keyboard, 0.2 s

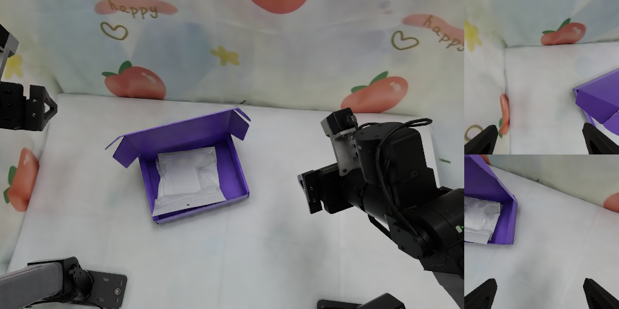R 165 543 189, -23 81 54, 94 5 33, 92. L -351 484 286, 5 88 48, 99 1 -12, 92. Camera 786, 0 93 38, 100 0 0

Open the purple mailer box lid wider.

R> a19 f4 w2 i1 q2
